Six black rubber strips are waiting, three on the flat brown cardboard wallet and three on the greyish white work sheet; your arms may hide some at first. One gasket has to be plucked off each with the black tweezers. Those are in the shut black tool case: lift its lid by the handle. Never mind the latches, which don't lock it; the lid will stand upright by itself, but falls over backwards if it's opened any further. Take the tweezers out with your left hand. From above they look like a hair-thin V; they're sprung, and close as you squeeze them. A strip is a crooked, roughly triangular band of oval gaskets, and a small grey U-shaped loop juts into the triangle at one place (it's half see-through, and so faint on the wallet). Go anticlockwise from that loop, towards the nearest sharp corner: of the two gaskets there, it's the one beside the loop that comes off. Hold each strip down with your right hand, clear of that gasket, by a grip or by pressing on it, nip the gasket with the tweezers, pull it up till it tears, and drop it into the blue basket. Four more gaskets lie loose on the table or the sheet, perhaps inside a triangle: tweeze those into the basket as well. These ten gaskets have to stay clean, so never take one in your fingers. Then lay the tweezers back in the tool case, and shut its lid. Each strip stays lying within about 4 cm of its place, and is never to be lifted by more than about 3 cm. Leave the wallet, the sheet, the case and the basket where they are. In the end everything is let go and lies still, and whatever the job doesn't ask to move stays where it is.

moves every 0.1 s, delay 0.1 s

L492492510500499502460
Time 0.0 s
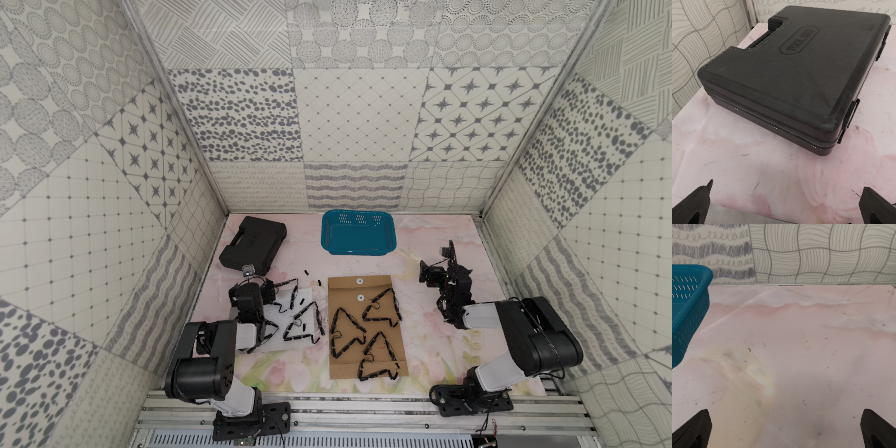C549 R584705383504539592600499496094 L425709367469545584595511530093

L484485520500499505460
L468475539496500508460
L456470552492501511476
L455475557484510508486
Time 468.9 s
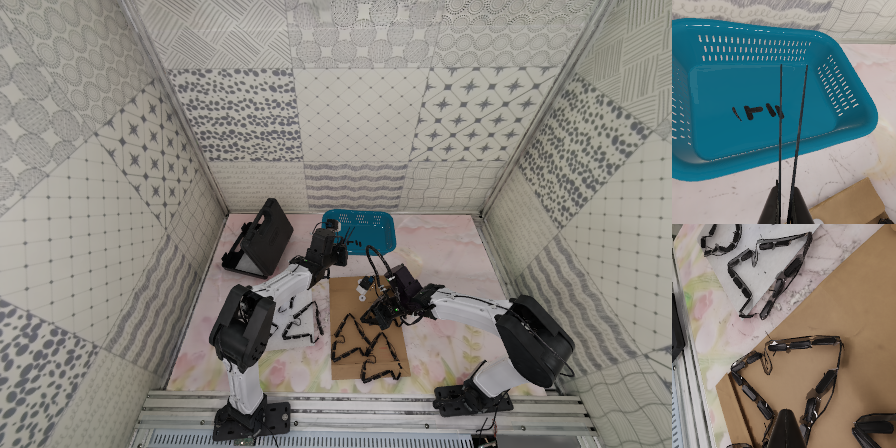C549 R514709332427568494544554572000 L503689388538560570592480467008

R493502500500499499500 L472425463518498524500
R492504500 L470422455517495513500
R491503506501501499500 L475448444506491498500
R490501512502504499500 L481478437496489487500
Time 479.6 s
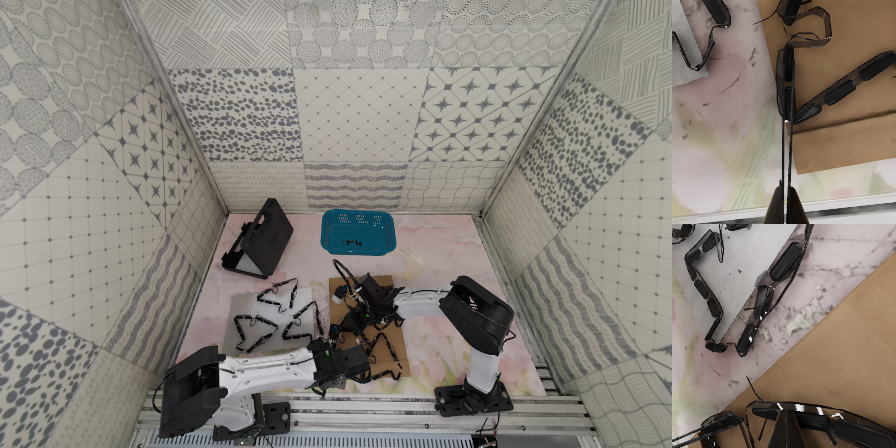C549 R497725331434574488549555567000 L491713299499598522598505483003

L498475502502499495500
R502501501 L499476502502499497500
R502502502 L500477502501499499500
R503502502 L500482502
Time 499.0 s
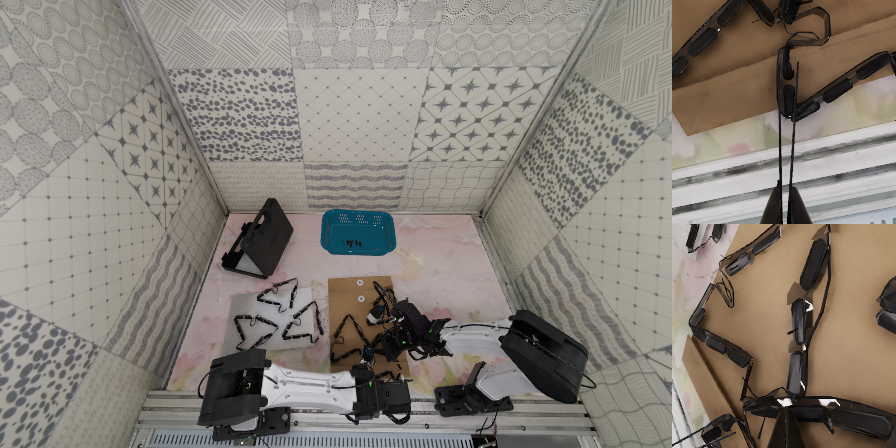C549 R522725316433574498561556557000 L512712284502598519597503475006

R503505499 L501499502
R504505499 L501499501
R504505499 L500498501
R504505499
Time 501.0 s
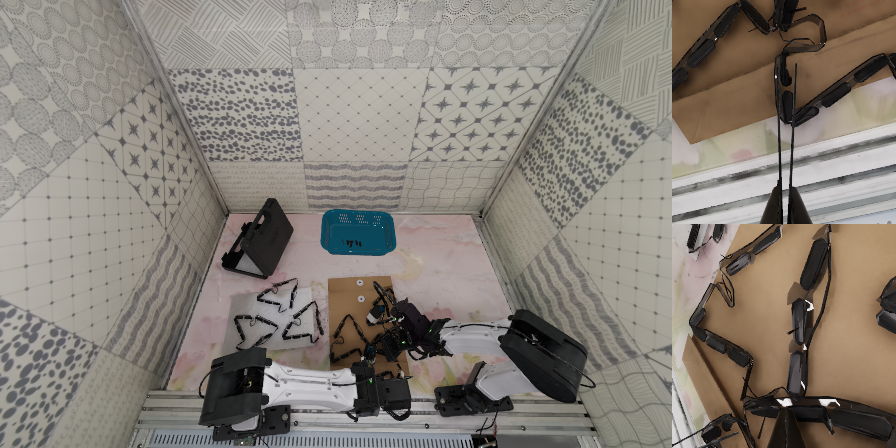C549 R522725316433574498560556557000 L512712286501598519596504471006

L499502499
L498502500
L498502500
L498501500
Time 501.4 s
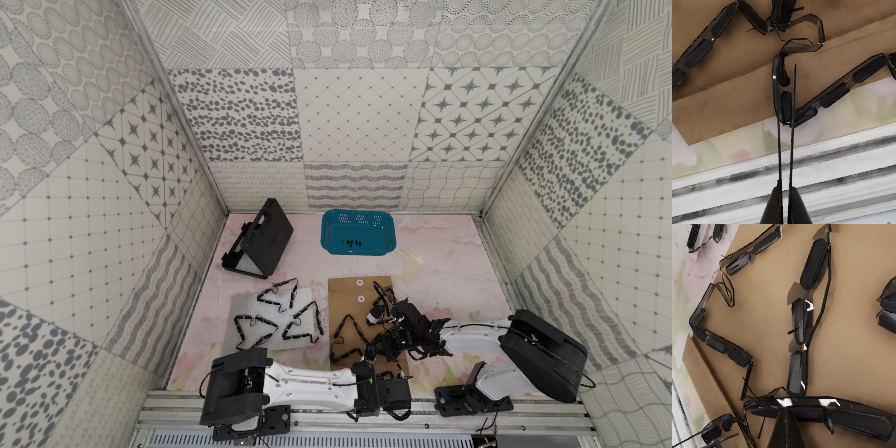C549 R521725316433574498560556557000 L512713286501598519596504471006

hold
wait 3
L500500500
L500500500500500501495
L500500500500500501495
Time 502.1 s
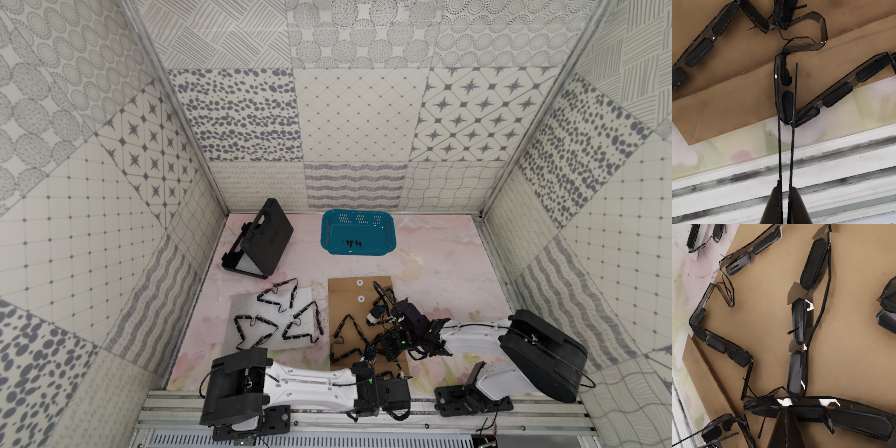C549 R522725316433574498560556557000 L512713286501598519596505471004

L500500500
hold
L501492500500500498500
L502484501500500495506
L501477502500500495500
L500470503500500495500
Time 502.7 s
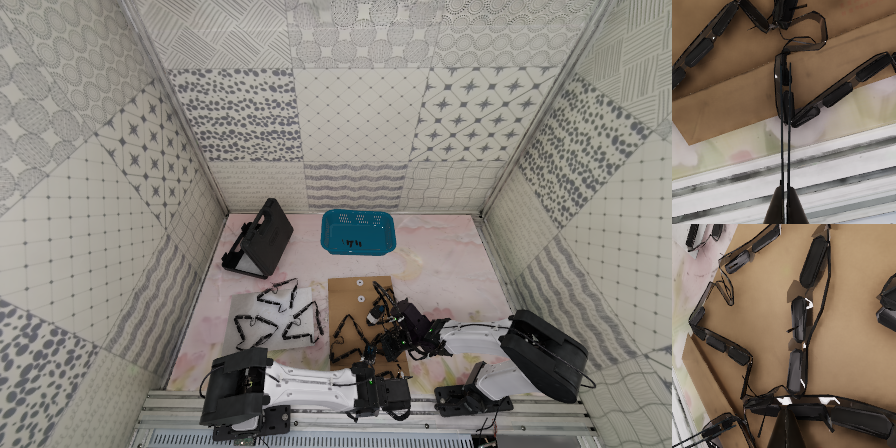C549 R522725315433574498561556557000 L512712286501598519596505471003

L500468502501500496500
L500469502501500498500
R501502501 L501475502501500497500
R501503501 L502480501501500497500
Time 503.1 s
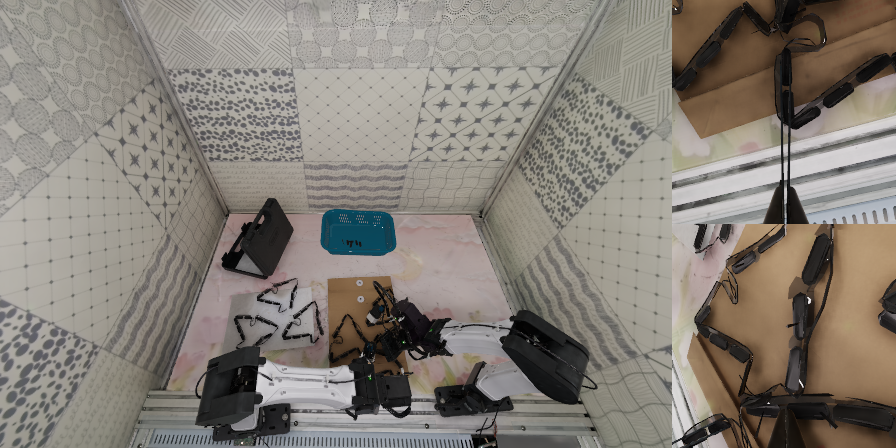C549 R522725315434575498561556557000 L512707286500598518595505471003

L501485501501500496500
R498499502 L501487501501500496500
R498498502 L503487501501500496500
R498498502 L503487501501500496500
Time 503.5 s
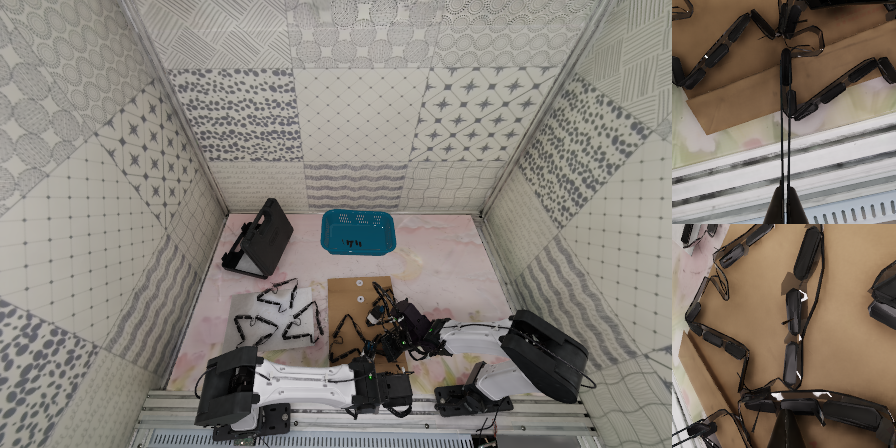C549 R522726315434575498561555556000 L511706286500598518595506471003

R498498502 L504489501501500496500
R498498501 L503493501501500497500
R498498501 L501497501
R498498501
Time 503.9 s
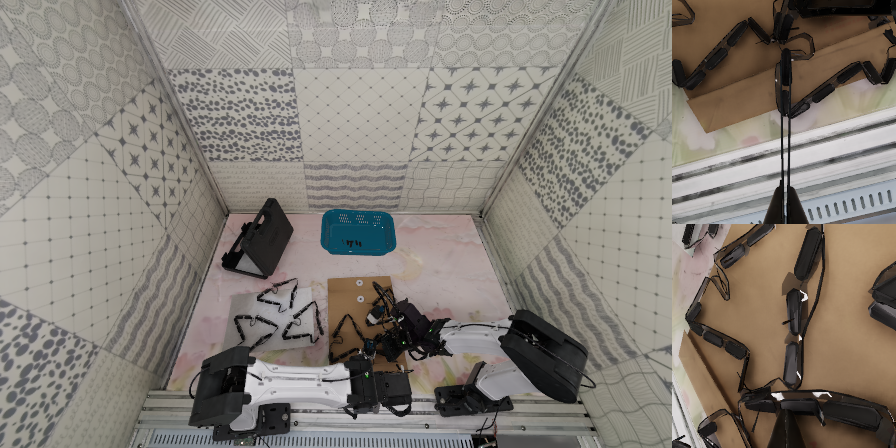C549 R522726315434575498561555557000 L512703286503598519596502471003

R498499501
R498499501
hold
hold
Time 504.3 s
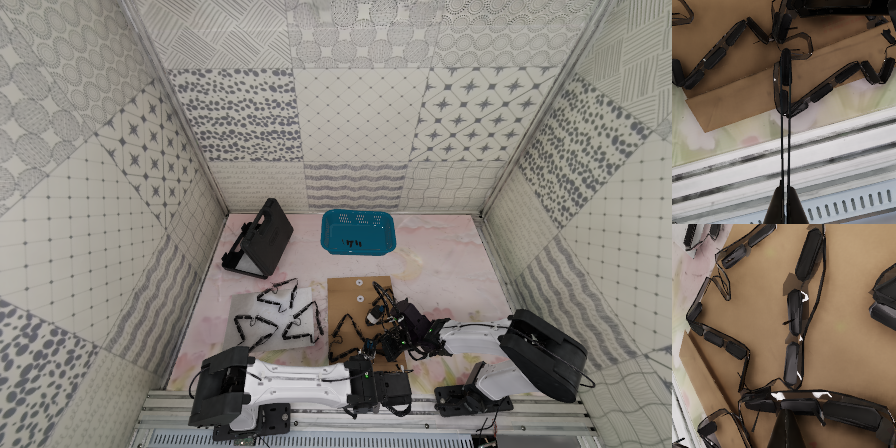C549 R522726315434575498561555557000 L512703286503598519596502471003

hold
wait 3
R496485503504500505500 L501494503501499497500
R493472507508500509500 L502488506503498494500
R490458509511500513500 L504487520507493493500
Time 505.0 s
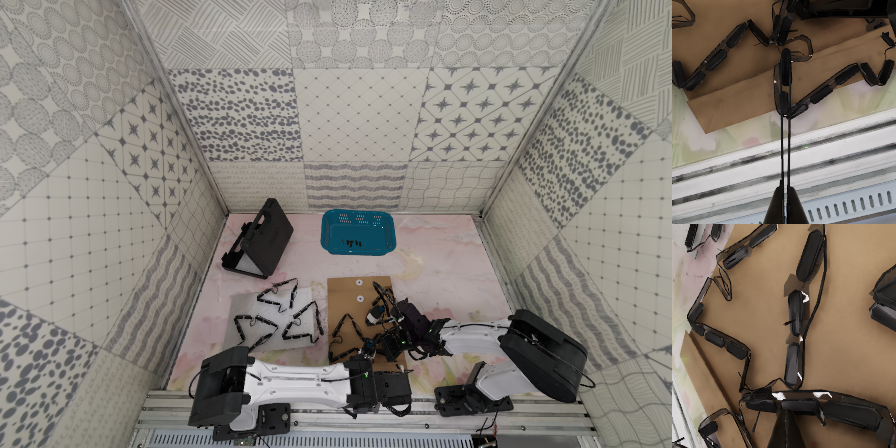C549 R521723316432573500559556558000 L512702287505598520596501471003

R490452510513500515500 L505491534510488494500
R497457519512504513500 L507497552513480493500
R504463529510507511500 L509499564514474491500
R514468540509512509500 L511502569512471486500
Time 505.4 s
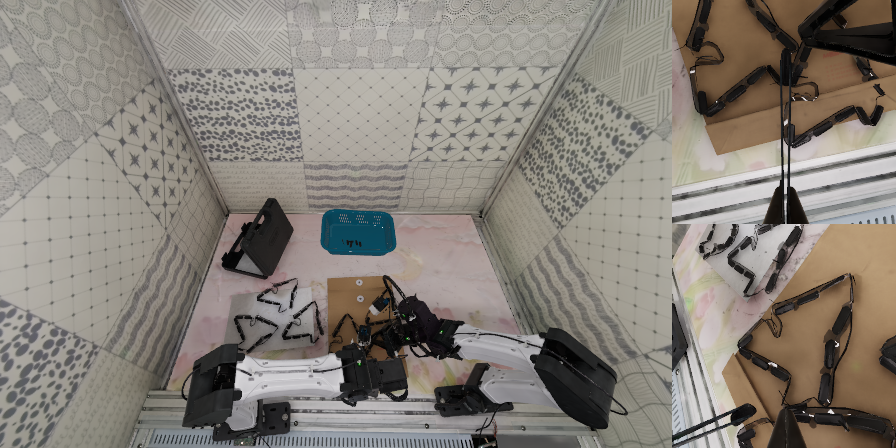C549 R520710321423562511554555564000 L512699299507595531599497486003

R520468546509513509500 L514505570510470483500
R522467544509513508500 L516507567507472479500
R523468540509512507500 L517511563504474476500
R521472531508509505500 L519512560501477473500
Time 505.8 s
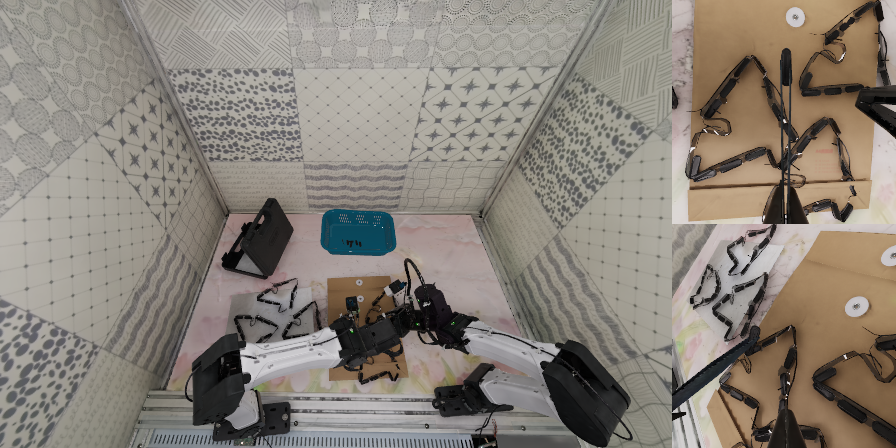C549 R529704336423557530562554557000 L513698321513590542596478516003

R521477525506508503500 L522513557499481470500
R520483517503506500500 L527509555497486466500
R519487513501505499500 L530506553497489463500
R517491507499504497500 L531500553499494460500
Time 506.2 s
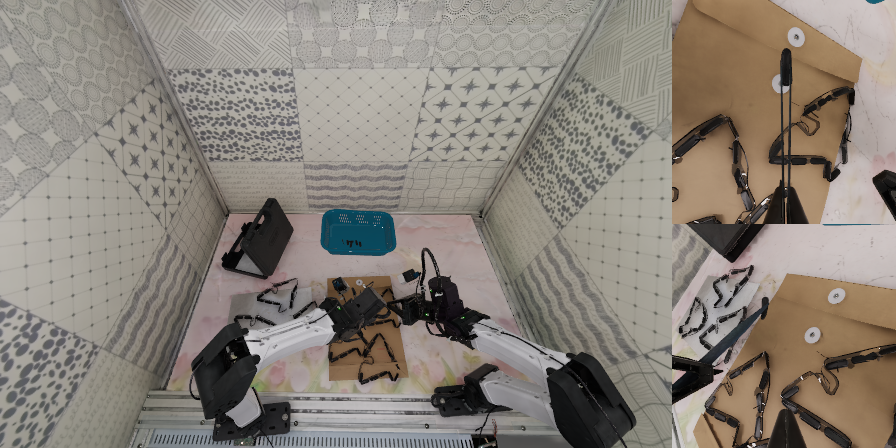C549 R537701343427556539568552552000 L515699340528584547581453535003

R515494503498504496500 L532495553501497459500
R513496499497503496500 L529488554504502458500
R514497498496503495500 L528481555507505458500
R515498499495504494500 L521476555511508458500
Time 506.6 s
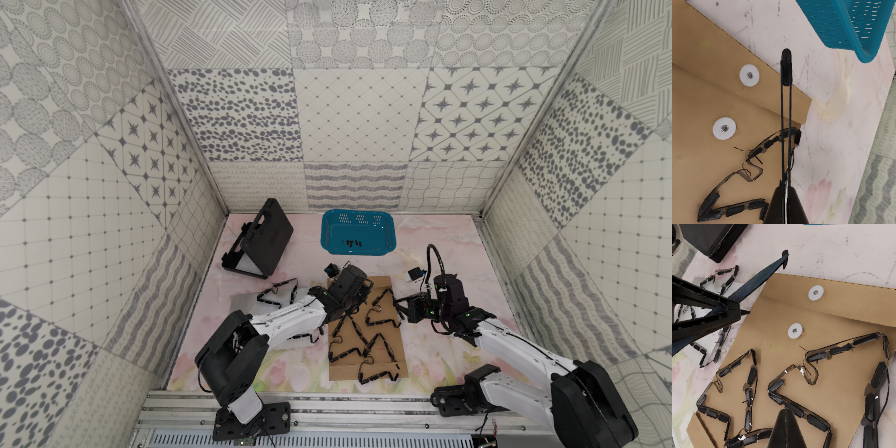C549 R541702343430560539571551548000 L517699358551568552557428539003

R516498498495504493500 L516472554514511459500
R517496498495505492500 L506472552518514461500
R519494498495506492500 L498472550523515463500
R523488503497508493500 L486481546526515468500
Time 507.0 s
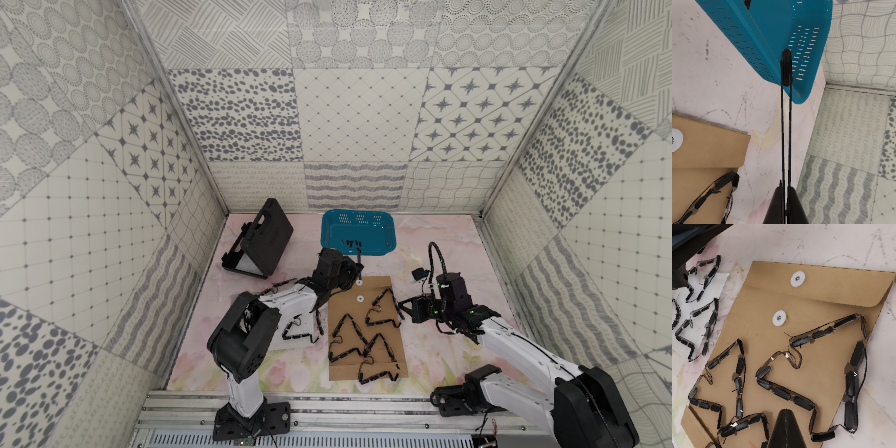C549 R546703342436567538576549542000 L515696378571541557529409529003

R526484506498510493500 L478488541529515472500
R526482509499511495500 L479495530526513478500
R523482509500510496500 L483495521524511483500
R518490507499508497500 L493490509521510488500
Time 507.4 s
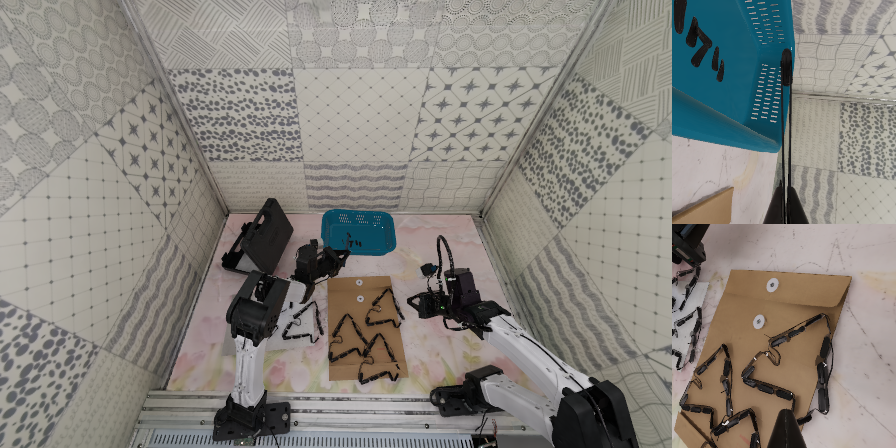C549 R553699345444571543583546533000 L504703393579517559511402514003

R513496505497506497500 L499489502517509491500
R508497503498503498500 L503489496513508493500
R505496503 L504492494509507495500
R503494503 L503495494507505497500
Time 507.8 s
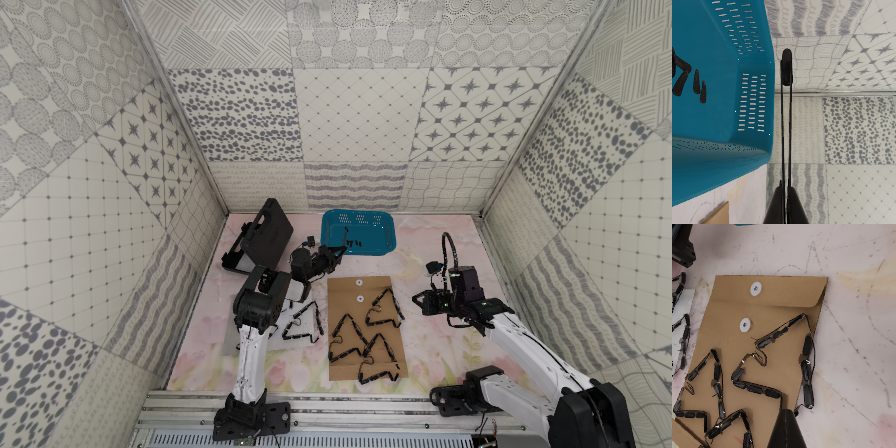C549 R556700346447573543585545528000 L504701395582506557506400503003

R502493503 L502497495505505497500
R502492503 L502499495505504498500
R502492503 L502499495504504498500
R502493503 L502500496504504498500
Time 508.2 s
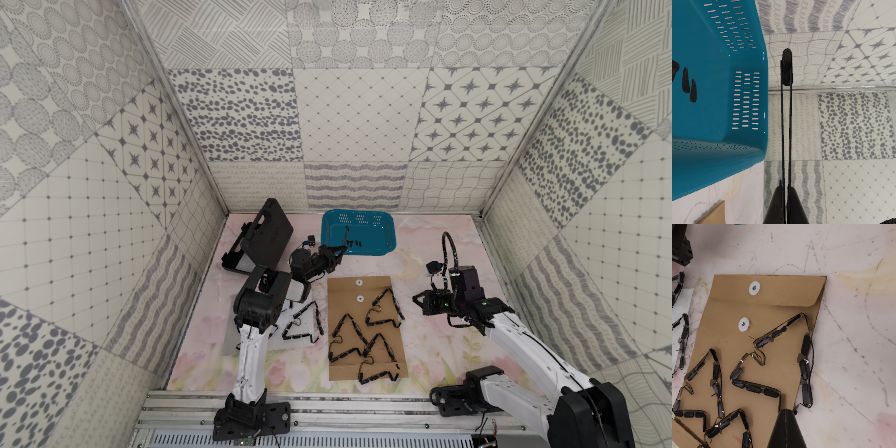C549 R556699347447573543585545528000 L504700395583504556505400501003

R501496502 L501499497503503499500
L500498499
L500496500
L500497500
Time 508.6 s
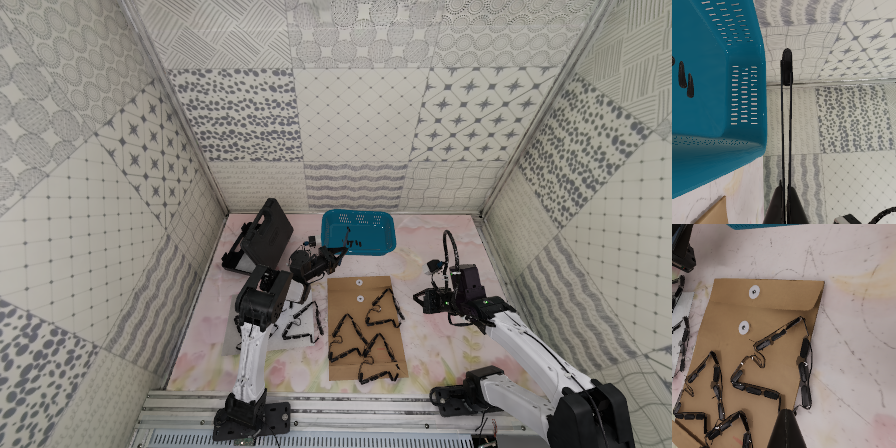C549 R556698347448573544585544528000 L504700394584502554504400498003

hold
hold
hold
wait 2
L500500500500499500514
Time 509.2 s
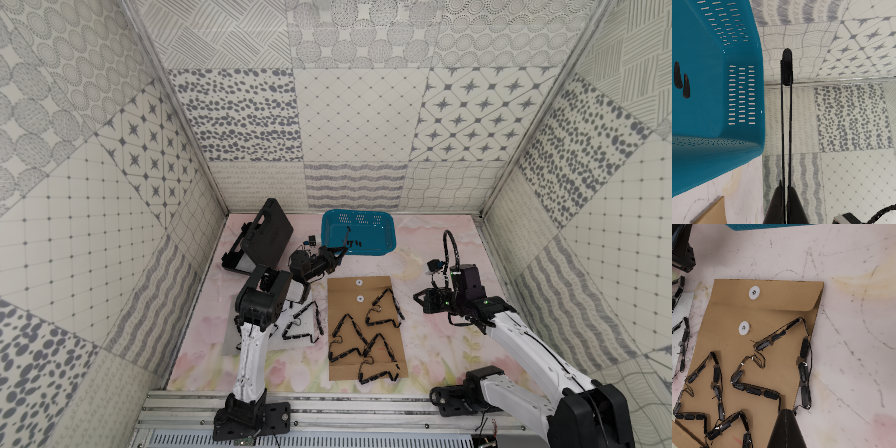C549 R556698347448573544585544528000 L504700394584502554503400498003

L500500500500499500505
hold
hold
hold
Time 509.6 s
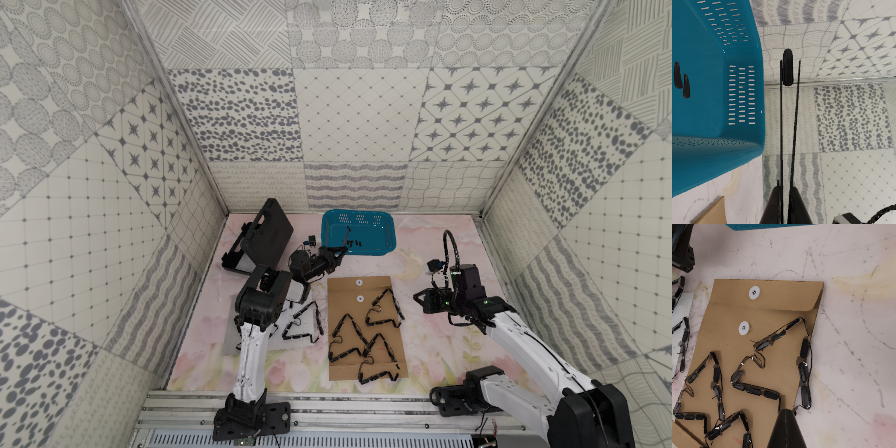C549 R556698347448573544585544528000 L504700394584502554503400498006

hold
hold
hold
hold
hold
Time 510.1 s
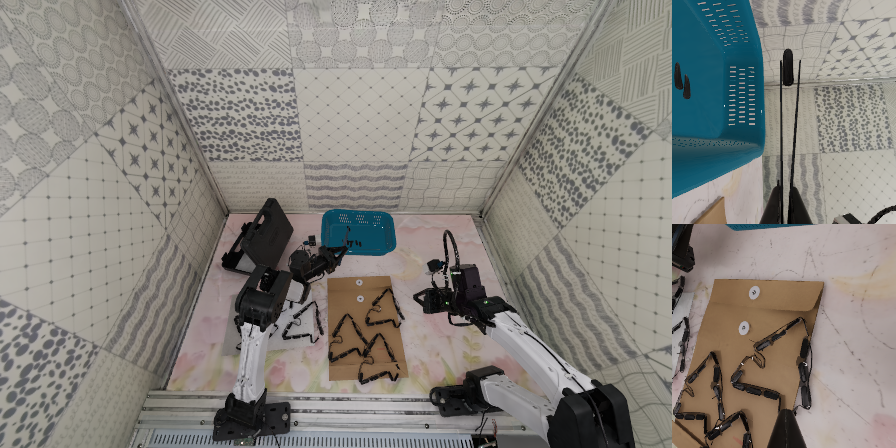C549 R556698347448573544585544528000 L504700394584502554503400498006

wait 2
L500492499503500504500
L500484500505499508500
L499483500507499516500
L499482500509498522500
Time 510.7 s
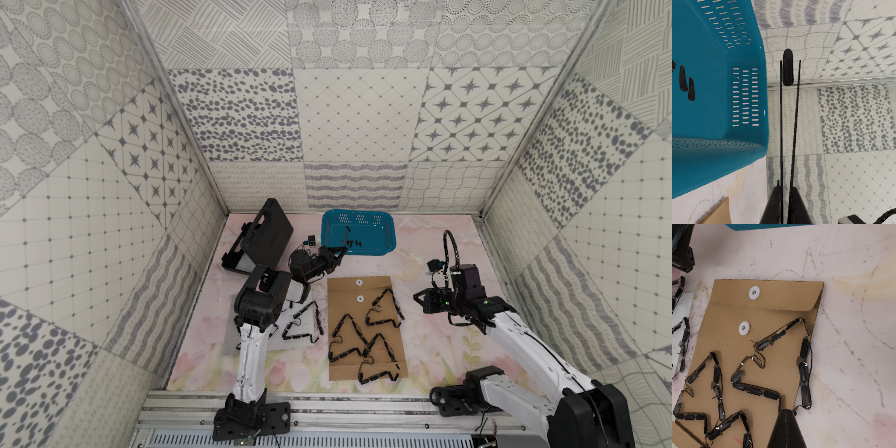C549 R556698347448573544585544528000 L504699394583505555509401496006

L499489500509498529500
L500499500508497533500
L501505499507497536500
L501505500507497537500
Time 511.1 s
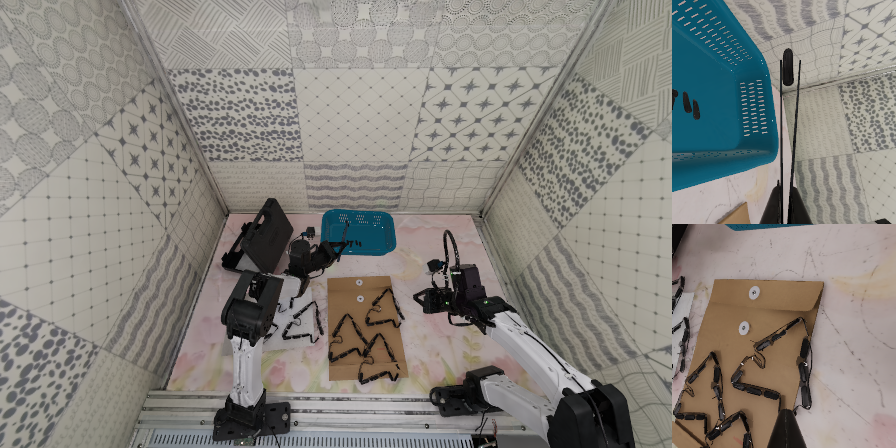C549 R556698347448573544585545528000 L503694394578521559536408486006

L499502500507497536500
L497500500507497535500
L496507500505498531500
L496515500502499527500
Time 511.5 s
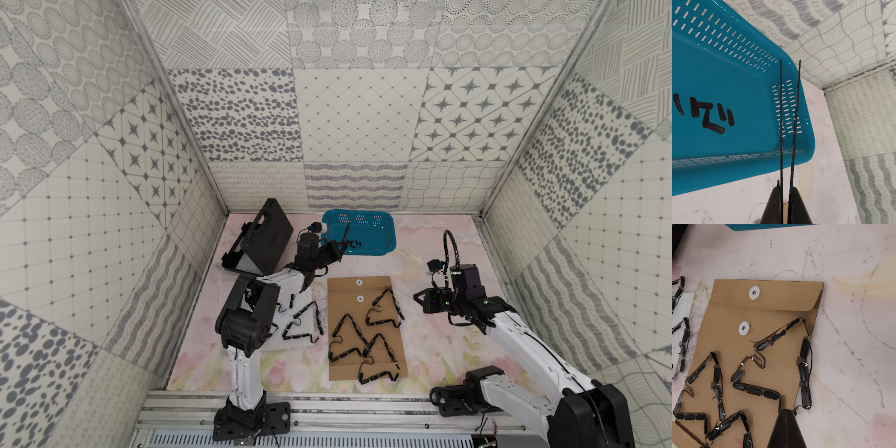C549 R556698347448573544585544528000 L504694394566540563563425481006

L496513500500500518500
L497508499499500511500
L499502500500500506500
L501498500500501504500
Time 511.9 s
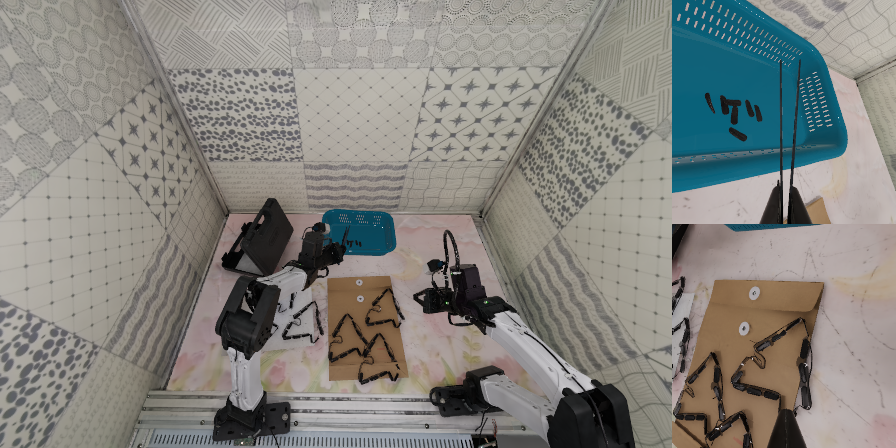C549 R556698347447573544585544528000 L503698394559549564573434482006

L503496500
L503495500
L503495500
L502496500
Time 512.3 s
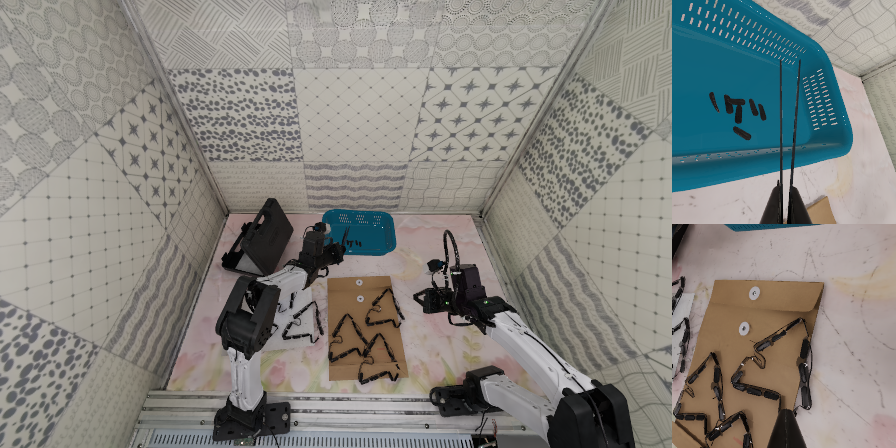C549 R556698347447573544585544528000 L503698394559550563575436481006

L501497500
L501497500
L500497501
L500497500
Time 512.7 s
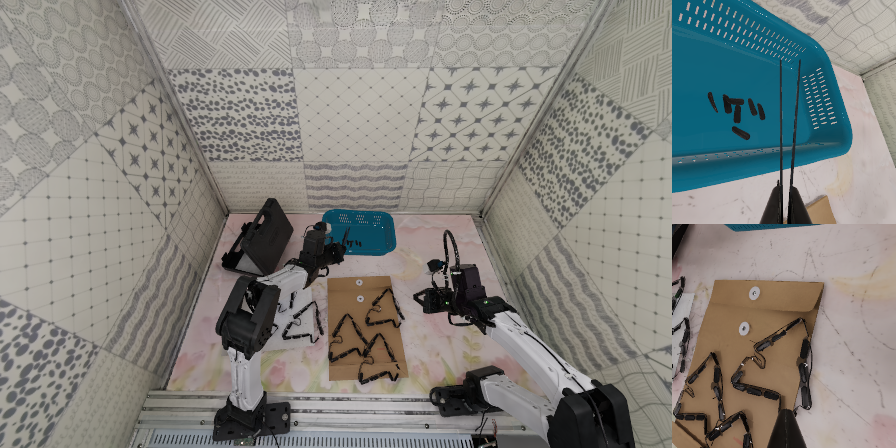C549 R556698347447573544585544528000 L504698394559551563575436481006

L500497500
R487499498499497501500 L492484491503500502500
R473499497498493501500 L484471481504500505500
R454502500495490501500 L468474462502502512500
R443507505493490500500 L455486447499502519500
R441508514493495500500 L446509436494503525500
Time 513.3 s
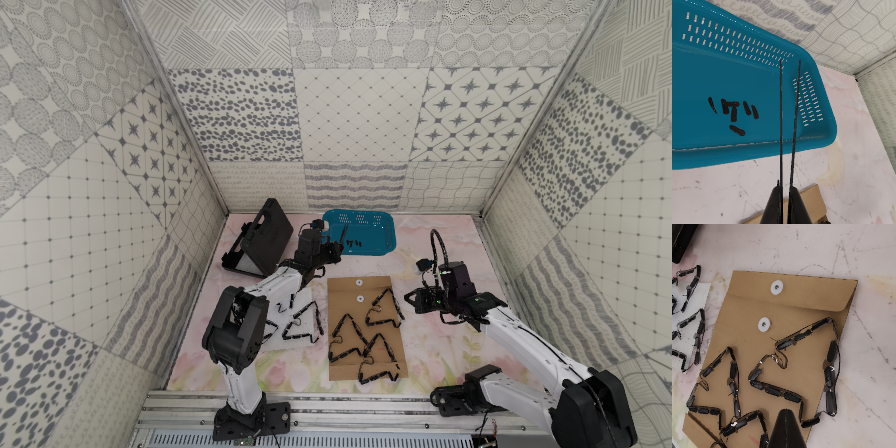C549 R543698346442574534581547536000 L499685385557550565578443475006

R443506521495500500500 L439528432489503529500
R444502528498504501500 L437537429487504531500
R443500531500507502500 L438539426486505531500
R440501531501508503500 L439539423486506530500
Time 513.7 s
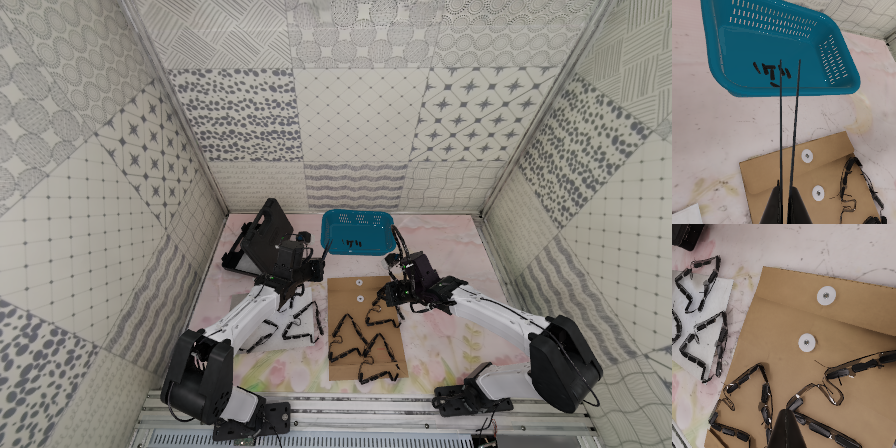C549 R523699353441575529579549537000 L481686365544566561590464475006

R438502530502509504500 L440538422485507529500
R432506525501509505500 L443539422485508528500
R426510520501508506500 L446540422484509528500
R424518508499506506500 L452540426484509525500
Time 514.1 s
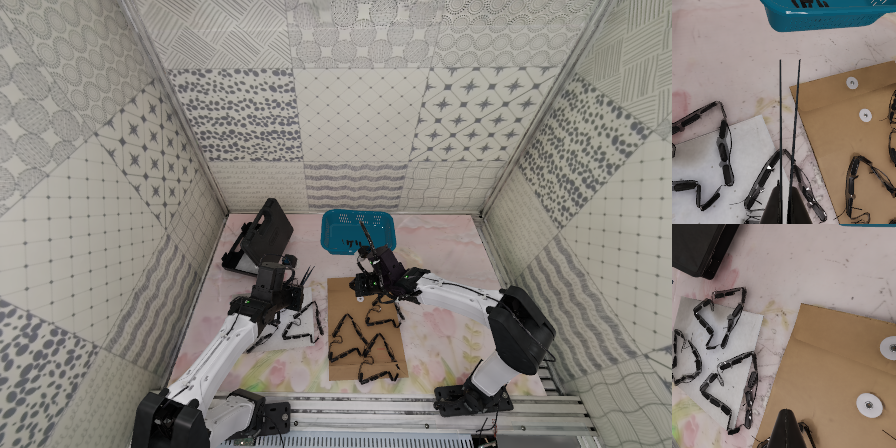C549 R500700360438572532578552534000 L465691344529579554595486471006

R424524498498504505500 L456539431483509523500
R430531485497502504500 L464538440483508520500
R435535477497500503500 L470536447483508517500
R451535476497500501500 L477535457483506514500
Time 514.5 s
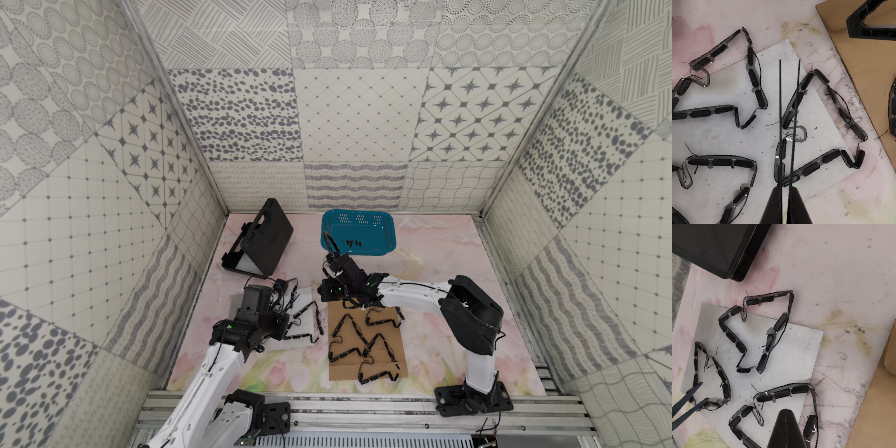C549 R475708355434569528575557534000 L455697328517588545593501463006

R463532478497499500500 L482533465483505511500
R478526486497501499500 L487532473483503508500
R486521492498501498500 L490531477483502506500
R494517497 L492526482486500504500
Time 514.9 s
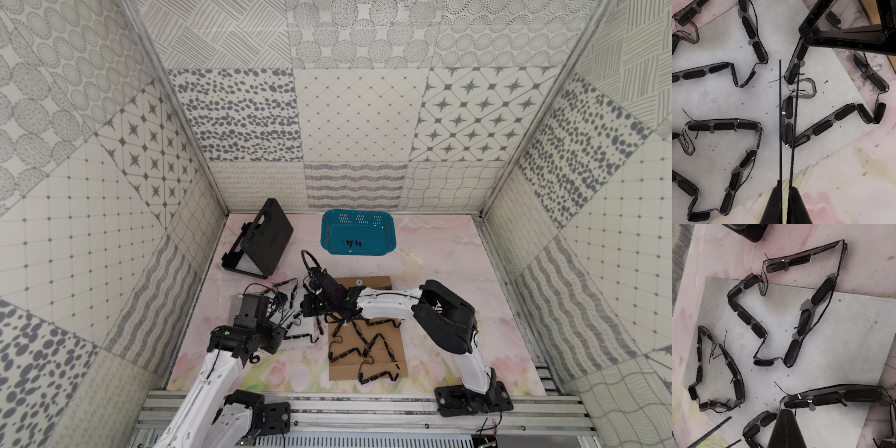C549 R465714348433570524573559534000 L452702322511592537591506458006

R498514499 L494521485488500503500
R501514499 L495516487491499502500
R501513499 L496513488493499502500
R501513500 L496513489493498502500
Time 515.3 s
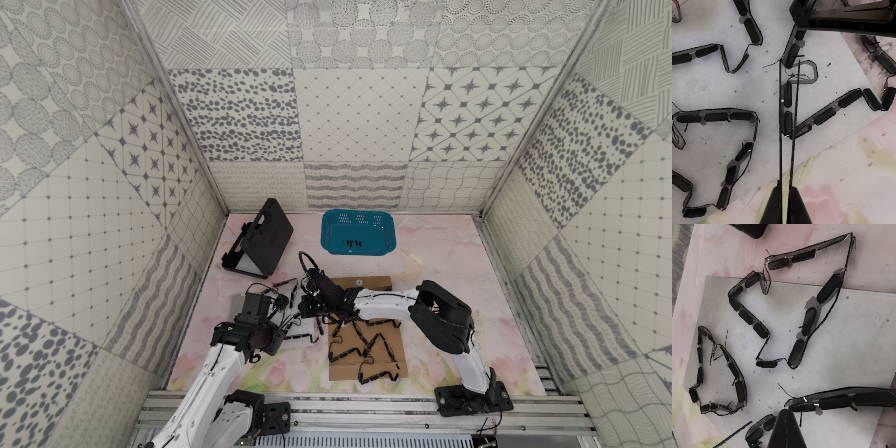C549 R464715348433570524573559534000 L451705321510594532590505457006

R501513499 L496513489493498501500
R501512499 L497512490494498501500
R501508499 L498508493495498500500
R501503500 L499503496
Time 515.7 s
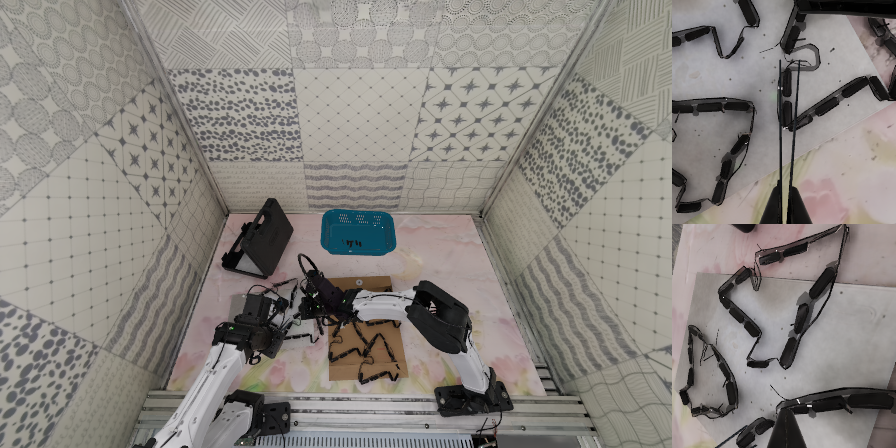C549 R464718348434572524575557533000 L451708319508596527590504457006

hold
hold
hold
hold
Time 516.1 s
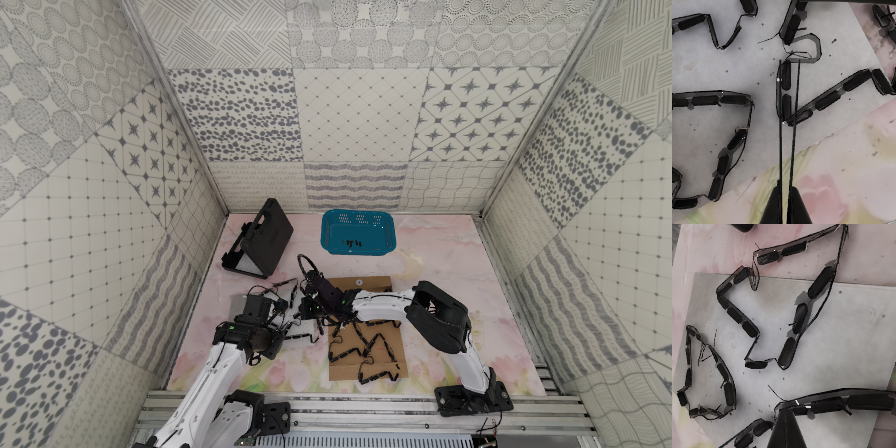C549 R464718348434571525575557533000 L450708319508596526591504458006

R501509499 L499502500499500501500
R502516499499500498500 L498505500497500501500
R503523499498500496500 L498507499495499501500
R505527498497500495500 L498508499495499501500
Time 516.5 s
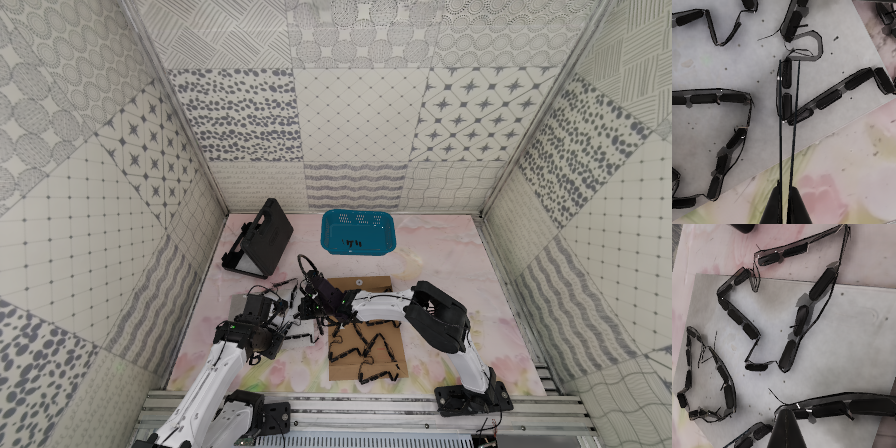C549 R464720348435572524575557533000 L450709318507597523591503459006

R505523498497500495500 L499506499497500501500
R504516499498500496500 L499504500498500501500
R503509499 L499502501
R503508499 L499502501
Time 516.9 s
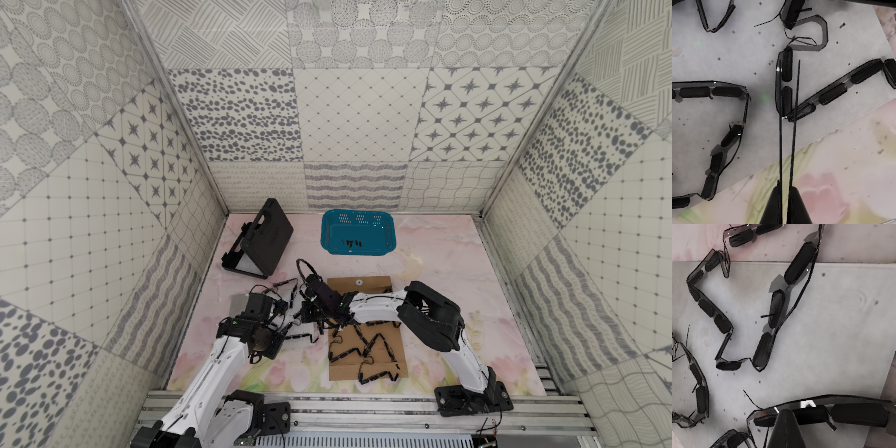C549 R464725348437574523577556532000 L450711318506598519591502459006

R504508499
R504508499
R504508499
R504508499
R503508499
R504508499
R504508499
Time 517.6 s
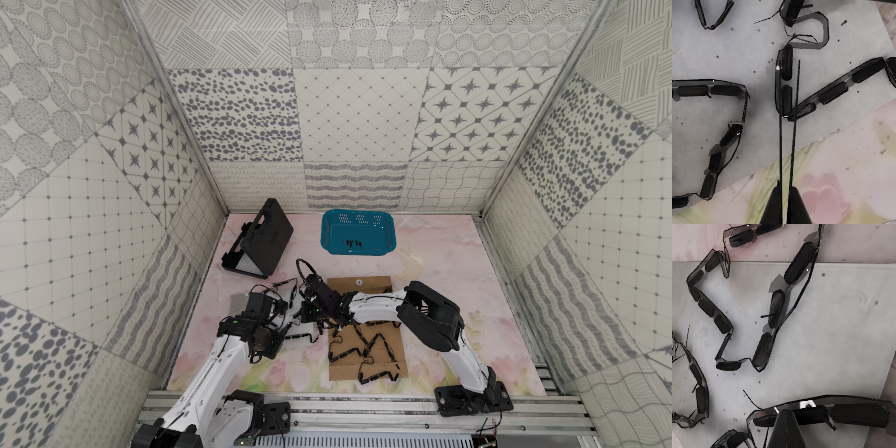C549 R464725348436574523576556532000 L449711318506598519591502459006

R505507498
R505507498
R505507498
R505507498
R502503499499500499500 L500504498497497500500
R500500500500500500500 L500508496494494500500
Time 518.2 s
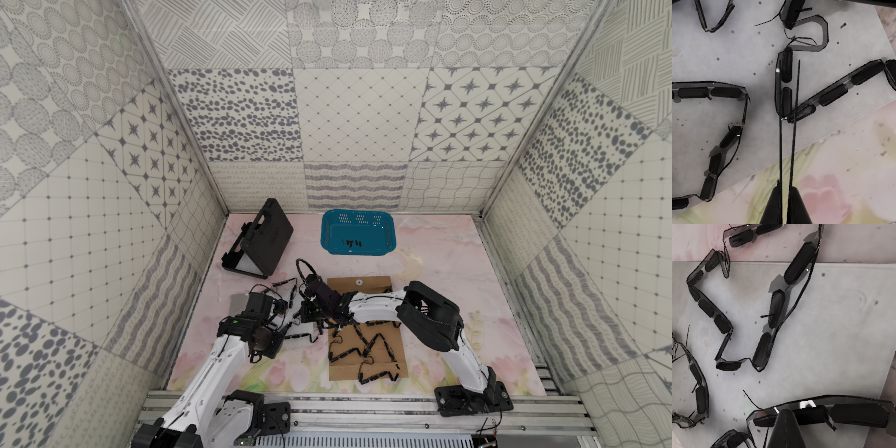C549 R464725348436574523576556532000 L449711318506598519591502459006

L500507497494494500500
L500504498497496500500
hold
hold
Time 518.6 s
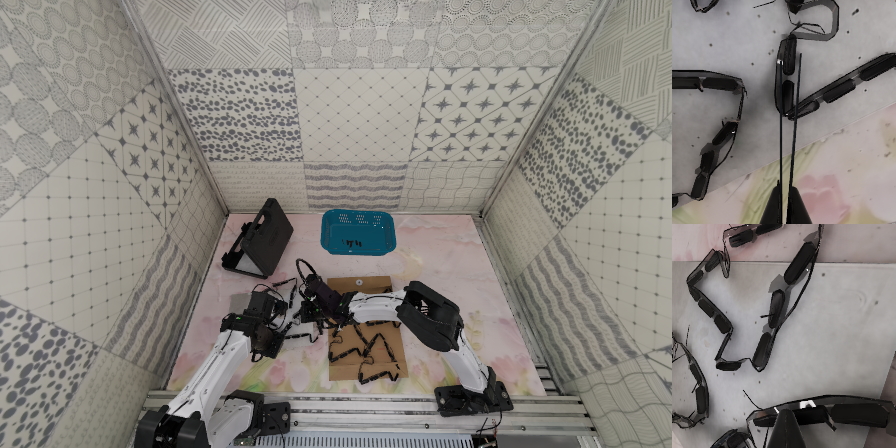C549 R464725348436574523576556532000 L449714318505599514593501463006

hold
hold
L501500499499499500500
L501501498
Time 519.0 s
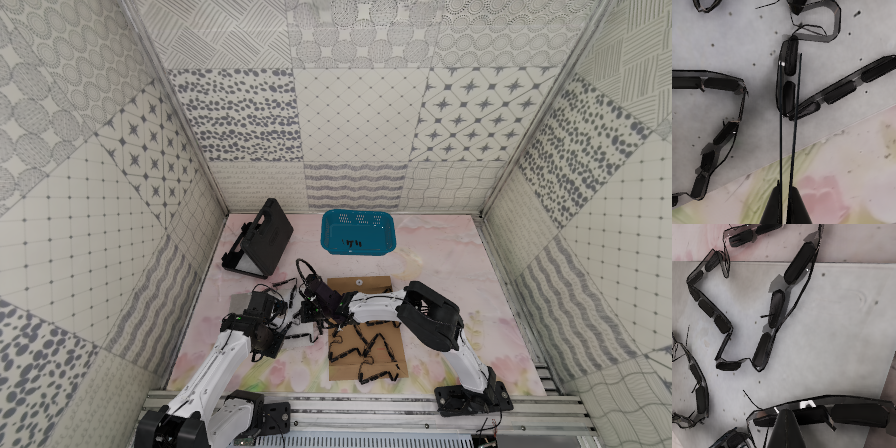C549 R464725348436574523576556532000 L449714318505599514593501464006

L500502498498500500495
L500502498498500500495
L500501498
L499501499
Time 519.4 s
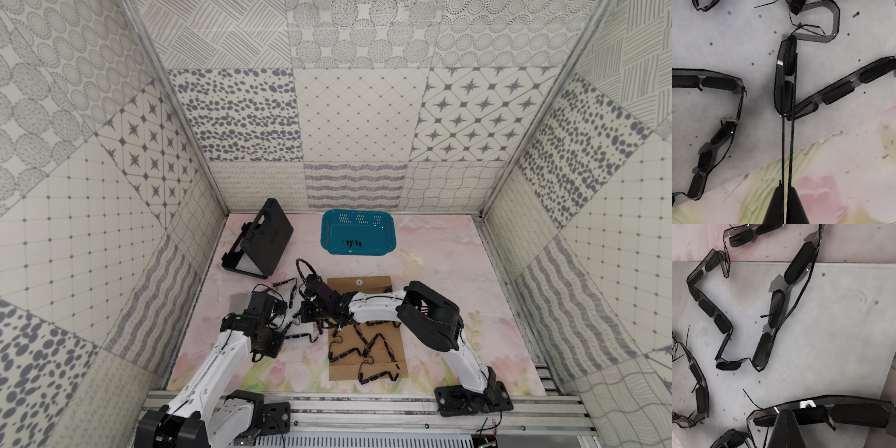C549 R464725348436574523576556532000 L449714318506599514593500465003

L499494501502500501500
L500487504506500500506
L500480504505500500500
L500474504504500501500
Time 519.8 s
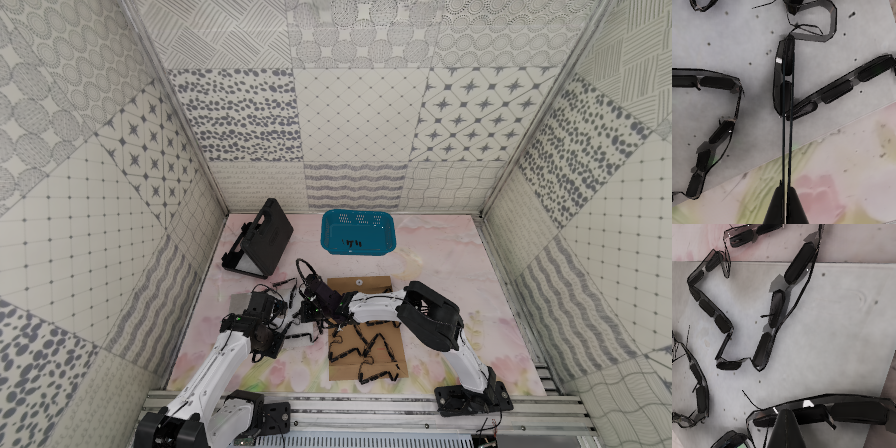C549 R464725348436573524576556533000 L450712317506599515593500464003

L501471505
R502502499 L501470504502500501500
R504504498 L501477504
R505505498 L501483503
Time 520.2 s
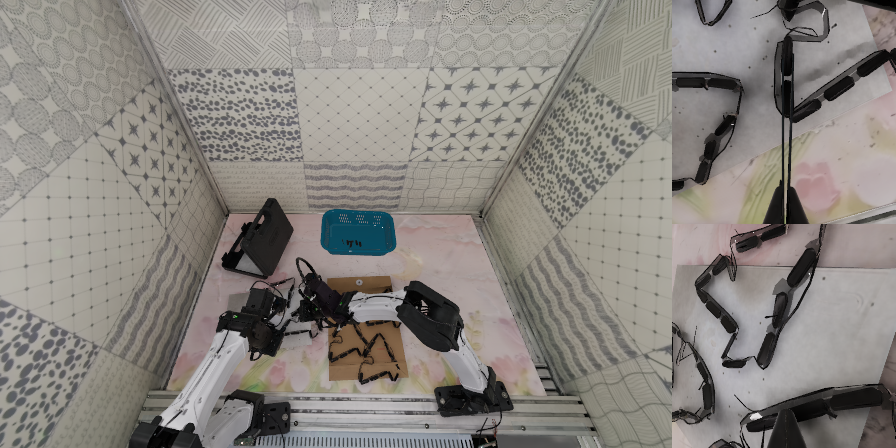C549 R463725348436573523576556533000 L449706318505599516593501465003

R502501499 L501490501
R500497501 L501493500
R500497501 L501493501
R500497501 L501493502
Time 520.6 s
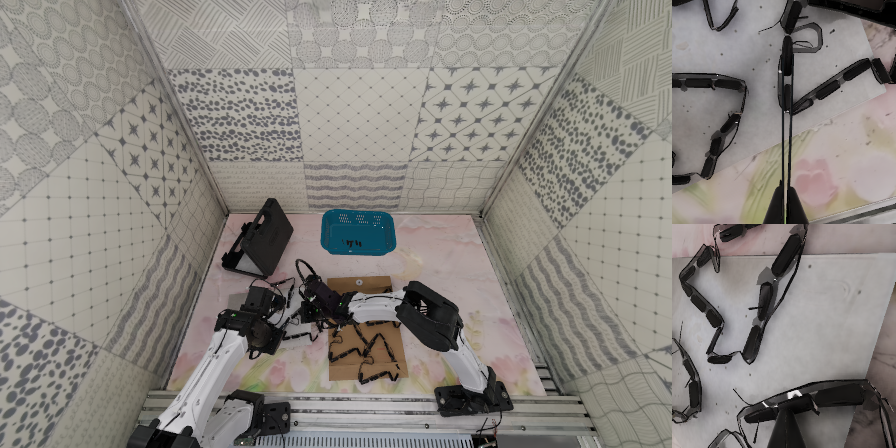C549 R464726348437574523577555532000 L449705318504599516594501465003

R500497500 L501493502
R500497500 L501495502
R500497500 L501498501
R500497501
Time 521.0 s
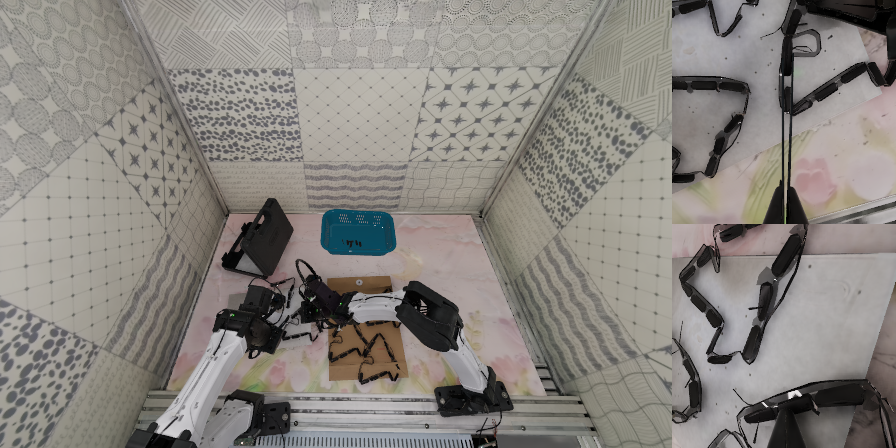C549 R464726348437574523577555532000 L449704318505598517594502465003

R500497501
R500497500
R500498500
R498480502502500504500 L501496503503500499500
R496463504504500507500 L501491506507501499500
R493446504505500510500 L503489519512503500500
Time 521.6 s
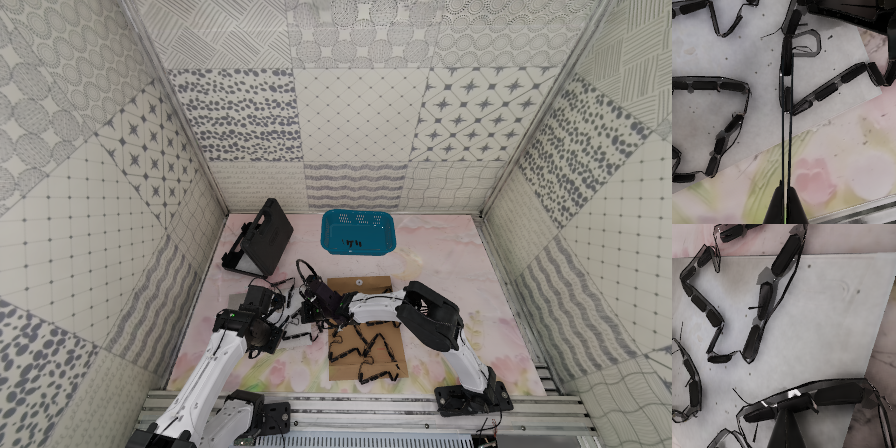C549 R465726347438575523577555532000 L449703318505598518594502465003

R487429506507500514500 L505489531515505501500
R490426515509501516500 L509490553520510504500
R498433522508502514500 L512490569525513507500
R515446530507504510500 L515487581529515510500
